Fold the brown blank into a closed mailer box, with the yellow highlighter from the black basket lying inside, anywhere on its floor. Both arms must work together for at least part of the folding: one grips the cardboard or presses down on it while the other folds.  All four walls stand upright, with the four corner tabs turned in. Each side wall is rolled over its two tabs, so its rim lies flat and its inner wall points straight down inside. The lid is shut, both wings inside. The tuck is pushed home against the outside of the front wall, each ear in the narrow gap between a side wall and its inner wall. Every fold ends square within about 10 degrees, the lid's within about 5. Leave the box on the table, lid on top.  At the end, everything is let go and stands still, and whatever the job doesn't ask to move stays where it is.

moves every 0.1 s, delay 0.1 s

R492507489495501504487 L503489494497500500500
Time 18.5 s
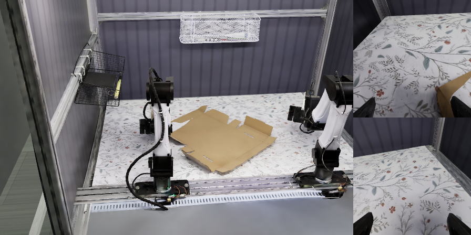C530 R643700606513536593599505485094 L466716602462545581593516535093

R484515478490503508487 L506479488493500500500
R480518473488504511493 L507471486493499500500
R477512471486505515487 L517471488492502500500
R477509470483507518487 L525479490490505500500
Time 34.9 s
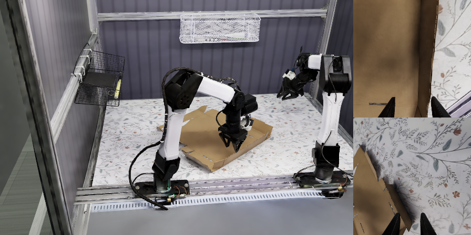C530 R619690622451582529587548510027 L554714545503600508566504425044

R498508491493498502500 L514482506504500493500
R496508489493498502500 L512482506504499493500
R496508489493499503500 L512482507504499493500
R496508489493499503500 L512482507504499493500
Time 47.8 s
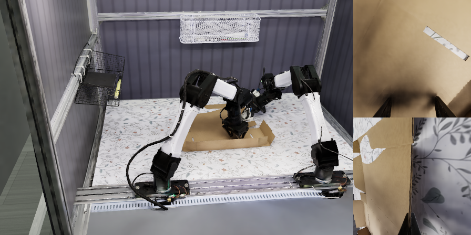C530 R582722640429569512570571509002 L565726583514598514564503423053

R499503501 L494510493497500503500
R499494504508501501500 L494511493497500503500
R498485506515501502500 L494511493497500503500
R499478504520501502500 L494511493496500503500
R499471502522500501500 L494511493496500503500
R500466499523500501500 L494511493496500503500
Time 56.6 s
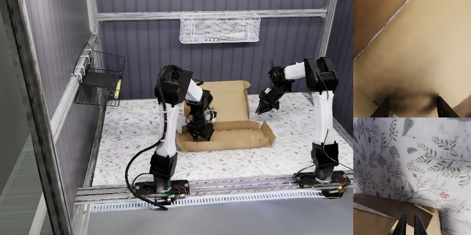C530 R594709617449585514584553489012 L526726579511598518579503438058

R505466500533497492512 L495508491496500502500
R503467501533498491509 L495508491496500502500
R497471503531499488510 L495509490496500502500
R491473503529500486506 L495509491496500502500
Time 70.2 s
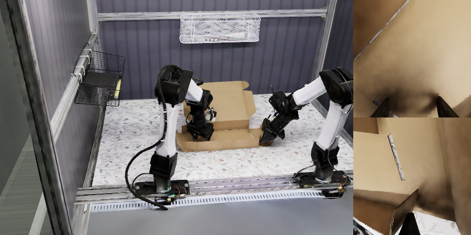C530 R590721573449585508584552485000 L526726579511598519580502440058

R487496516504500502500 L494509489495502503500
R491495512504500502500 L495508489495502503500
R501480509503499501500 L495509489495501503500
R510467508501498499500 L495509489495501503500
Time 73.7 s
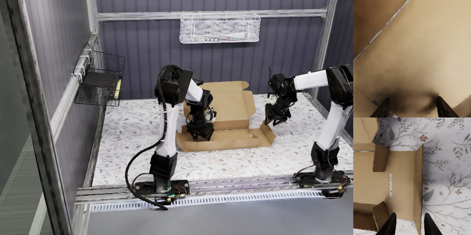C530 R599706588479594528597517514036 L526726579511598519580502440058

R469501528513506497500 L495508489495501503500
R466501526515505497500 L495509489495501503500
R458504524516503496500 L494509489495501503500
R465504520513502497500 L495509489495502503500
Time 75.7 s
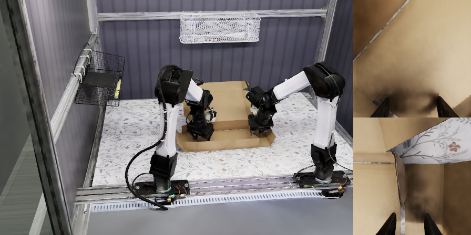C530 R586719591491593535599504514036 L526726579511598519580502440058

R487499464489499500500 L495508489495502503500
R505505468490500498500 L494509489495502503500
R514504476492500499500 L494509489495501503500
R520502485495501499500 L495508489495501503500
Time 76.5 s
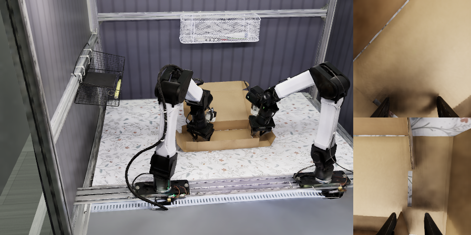C530 R587717583490596526599507514036 L526726579511598519580502440058

R508503494 L495508489495501503500
R499486494497497500500 L495509489495501503500
R495470495497496500500 L494509489495501503500
R498463500498495505500 L495508489495502503500
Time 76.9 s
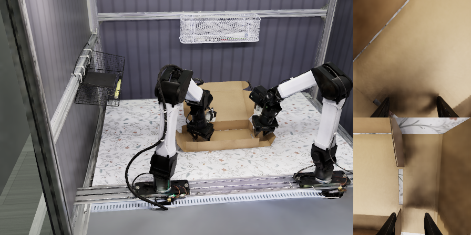C530 R590716583490596525599506514036 L526726579511598519580502440058

R503463505499495510500 L495509489495502503500
R519479502497496512500 L494509489495501503500
R526491499495496511500 L494509489495501503500
R521499496495495510500 L494509489495501503500
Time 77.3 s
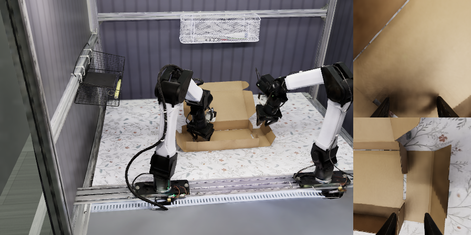C530 R593705587481594527598516515036 L526726579511598519580502440058

R516504492495495507500 L495509489495501503500
R511505492495496506500 L495508489495501503500
R509503494496498505500 L494508489495501503500
R508502495497499505500 L494509489495502503500
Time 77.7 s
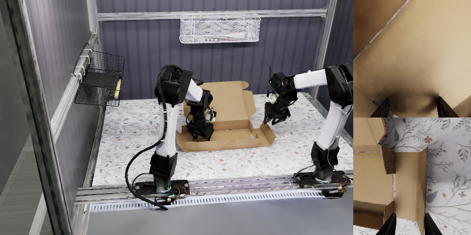C530 R600705588475593525596522515036 L526726579511598519580502440058

R507503494497499504500 L495509489495502503500
R506503494497499504500 L495508489495501503500
R506503494497499503500 L494509489495501503500
R506503495498500503500 L494509489495501503500
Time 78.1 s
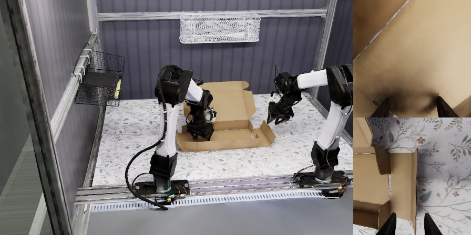C530 R603705589472593525596525514036 L526726579511598519580502440058

R505503494498500503500 L494509489495502503500
R502503494498499503500 L495509489495501503500
R499502495498499503500 L495508489495501503500
R497502495498498502500 L495509489495501503500
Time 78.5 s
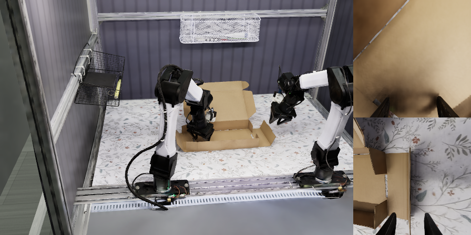C530 R606705589471593525596526512036 L526726579511598519580502440058

R497502495498498502500 L495509489495502503500
R497502495498499502500 L495509489495502503500
R498502495498499502500 L494508489495501503500
R498502495 L495508489495501503500
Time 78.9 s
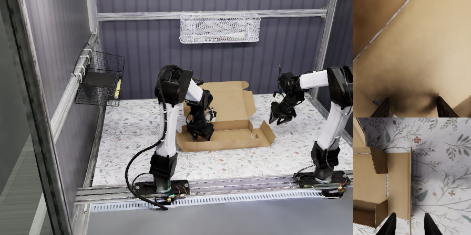C530 R606705589470592525595527513036 L526726579511598519580502440058

R499502496 L495509489495501503500
R500501497 L494509489495501503500
R500500498 L495508489495502503500
L495508489495502503500
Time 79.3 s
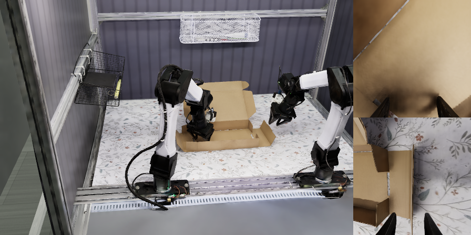C530 R605706588469592523595528513036 L526726579511598519580502440058

L494509489495501503500
L495509489495501503500
L495509489495501503500
L495508489495501503500
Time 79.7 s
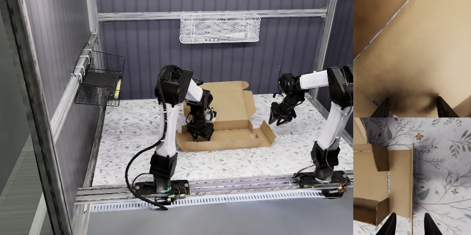C530 R605705588469592523595528513036 L526726579511598519580502440058

L495509489495502503500
L495509489495502503500
R497511502501501499500 L494509489495502503500
R493521503503502498500 L494508489495501503500
R491526504503501498500 L495509489495501503500
R490525507503501498500 L495509489495501503500
R492523508502501498500 L495509489495502503500
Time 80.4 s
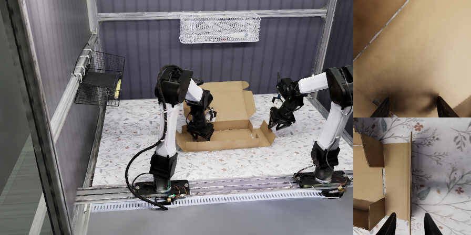C530 R604711586470593523595527513036 L526726579511598519580502440058

R494525505 L495509489495502503500
R495518504 L495508489495501503500
R496511505 L494509489495501503500
R497504508 L495509489495501503500
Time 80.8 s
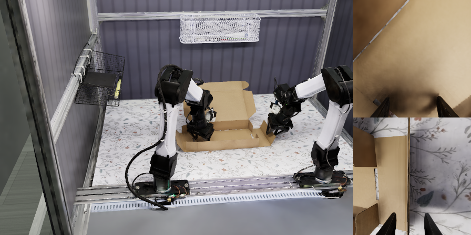C530 R603717585471593522596527513036 L526726579511598519580502440058

R497504507 L494508489495502503500
R498504505500501499464 L494509489495502503500
R498504503499501499464 L495509489495501503500
R499502502500501499486 L495509489495501503500
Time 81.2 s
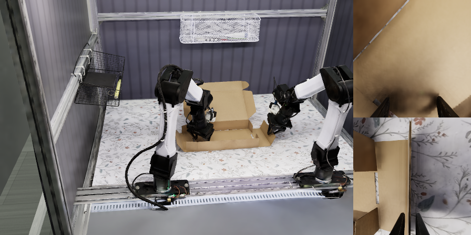C530 R602718586470593524595527513008 L526726579511598519580502440058

R503502502 L494509489495501503500
R502502502 L494509489495502503500
R502501502 L495509489495502503500
R502492499498502496500 L494509489495501503500
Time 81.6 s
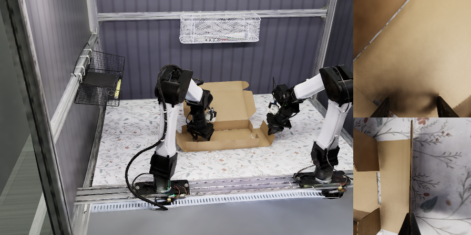C530 R602718586470593523595527514001 L526726579511598519580502440058

R503483496497504493500 L495508489495501503500
R497474497498504492500 L494509489495501503500
R491470496498504493500 L494509489495502503500
R485470495499505494500 L494509489495502503500
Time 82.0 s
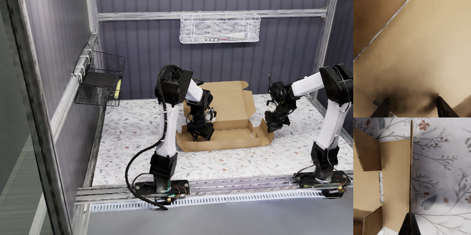C530 R601714587478595524597519515001 L526726579511598519580502440058

R480471495500505495500 L494509488495502503500
R479477494500505494500 L494509488495502503500
R479483495500505492500 L494509488495502503500
R481489496501504490500 L494509488495502503500
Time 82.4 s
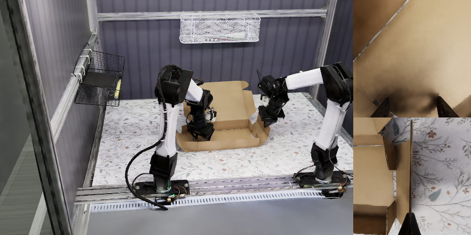C530 R595707586489596525599508515001 L526726579512597519580502440058

R482492497501504488500 L494509488495502503500
R486495498501503489500 L494509488495502503500
R489497498501503489500 L494509488495502503500
R493499498501503490500 L494509488495502503500
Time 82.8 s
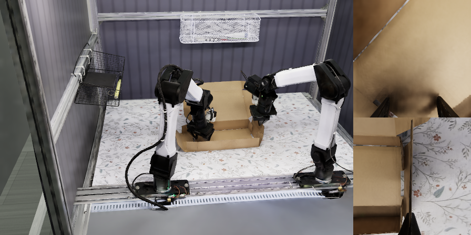C530 R589704585503596527599493515001 L526726579512597519580502440058

R495499499501503490500 L494509488495502503500
R493499499501502491500 L494509488495502503500
R491500500501501492500 L494509488495502503500
R494500500500501495500 L494509488495502503500
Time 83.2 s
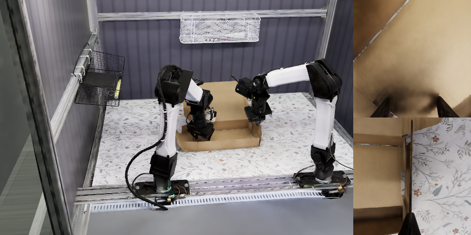C530 R586704585513595529597482515001 L526726579512597519580502440058

R497500501 L494509488495502503500
L494509488495502503500
L494509488495502503500
L494509488495502503500
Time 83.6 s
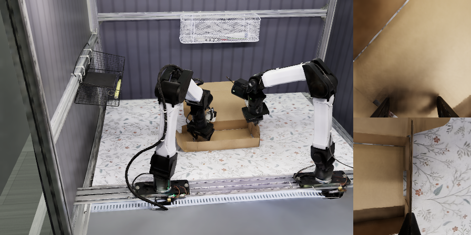C530 R584704585517594529596478515001 L526726579512597519580502440058

L494509488495502503500
L494509488495502503500
L494509488495502503500
L493509488495502503500
L494509488495502503500
L494509488495502503500
L494509488495502503500
L494509488495502503500
L493509488495502503500
L494508488495502503500
L494509488495502503500
L494509488495502503500
L493509488495502503500
R500500500500500501526 L494509488495502503500
R500500500500500501526 L494509488495502503500
R500499499500500500517 L493509488495502503500
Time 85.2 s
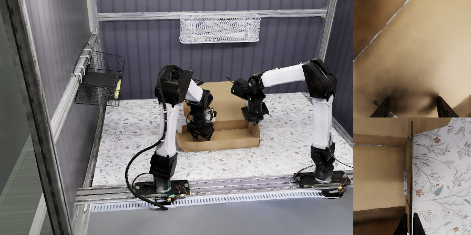C530 R584704585516594529597479514018 L526726580512597519580502440058

R501499496 L494509488495502503500
R501499496 L494509488495502503500
R502499496 L494509488495502503500
R503487494498499497500 L494509488495502503500
R504475491497499496500 L493509488495502503500
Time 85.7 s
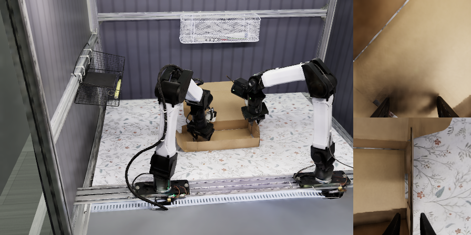C530 R584704586516594529597480513026 L526726580512597519580502440058

R497463495499499498500 L493509488495502503500
R490458499501499501500 L494509488495502503500
R493471497 L494509488495502503500
R499486495 L493509488495502503500
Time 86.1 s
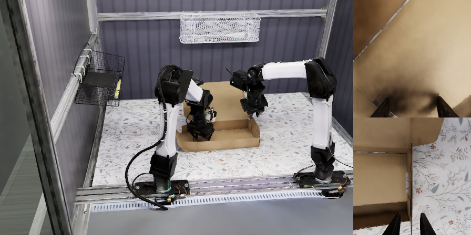C530 R581693587515594530597481513026 L526726580512597519580502440058

R504498493498500497500 L493509488495502503500
R503500494 L494509488495502503500
R501499496 L494509488495502503500
R500499497 L494509488495502503500
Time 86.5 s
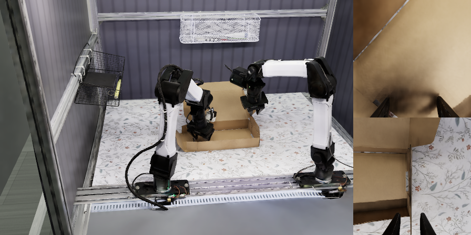C530 R582692586516594529597480513026 L526726580512597519580502440058

R499499498 L494509488495502503500
L493508488495502503500
L494509488495502503500
L494509488495502503500
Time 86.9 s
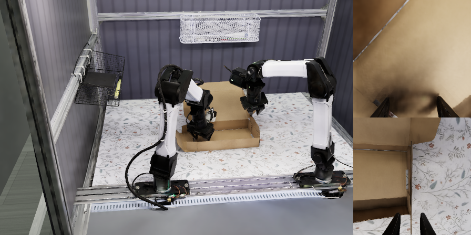C530 R581692585516594528597479514026 L526726580512597519580502440058

R500499502 L494509488495502503500
L494509488495502503500
L494509488495502503500
L493509488495502503500
R509503505501498508514 L494509488495502503500
R518506509501495516514 L494509488495502503500
R530509510501496521520 L494509488495502503500
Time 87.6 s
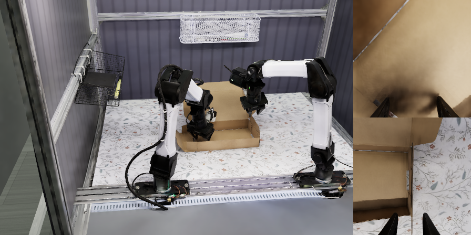C530 R582693585514595528597481514036 L526726580512597519580502440058

R534504513504498524513 L493509488495502503500
R515499511505497520507 L494509488495502503500
R503511506503497514512 L494509488495502503500
R496522502501497510511 L494509488495502503500
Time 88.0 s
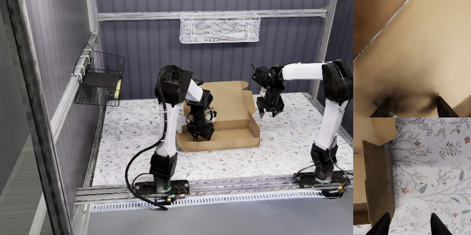C530 R596696588501596528599496510055 L526726580512597519580502440058

R489526497500498507510 L494508488495502503500
R481521498501498506505 L494509488495502503500
R471515502503498505506 L494509488495502503500
R467518501503498504500 L493509488495502503500
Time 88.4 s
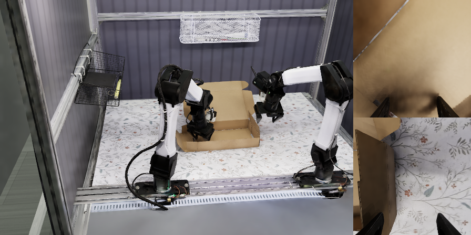C530 R594702587497596528599500512068 L526726580512597519580502440058

R472523500502499502500 L493509488495502503500
R477525501502499501500 L494509488495502503500
R488527502 L494509488495502503500
R496530501 L494508488495502503500
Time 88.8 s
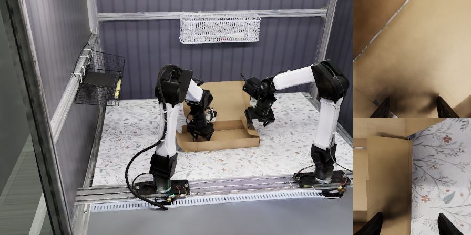C530 R585708586496596528599499515070 L526726580512597519580502440058

R505529501 L493509488495502503500
R509526502501500501500 L493509488495502503500
R507517503 L494509488495502503500
R510514504 L494508488495502503500
